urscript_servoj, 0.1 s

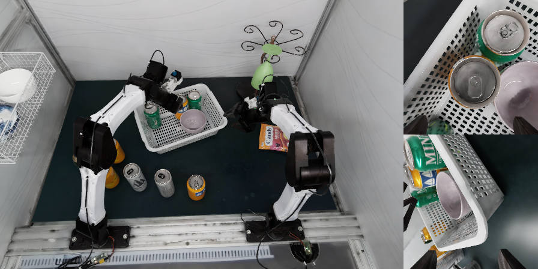R joints 1 99 71 -35 -44 40, 393 -177 143, 31 70 -64, -32 -56 -76, 56. L joints -25 126 115 -47 7 11, 495 56 140, 42 -34 -84, -62 -79 0, 82. Camera -151 -40 892, 54 -2 -84, -4 -100 0
servoj([0.0181, 1.7263, 1.2392, -0.6026, -0.7658, 0.7037]) # right
rq_move(94) # right
servoj([-0.4424, 2.2010, 2.0074, -0.8202, 0.1247, 0.1996]) # left
rq_move(18) # left

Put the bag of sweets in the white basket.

servoj([0.0181, 1.7263, 1.2392, -0.6026, -0.7644, 0.7038]) # right
servoj([-0.4436, 2.1923, 2.0068, -0.7637, 0.1480, 0.2144]) # left
rq_move(15) # left
